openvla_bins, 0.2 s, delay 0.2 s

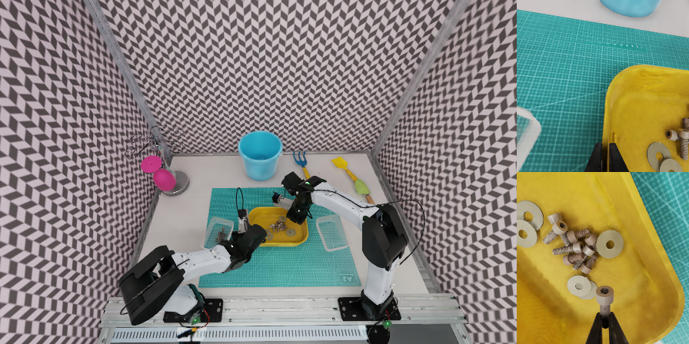R 149 195 874, -9 60 80, 51 -66 55, 7. L -41 229 868, 6 -22 97, 99 -15 -9, 7. Camera 882, -2 -63 -78

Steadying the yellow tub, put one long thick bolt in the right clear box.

150 130 125 129 137 139 7 128 128 128 128 128 128 6
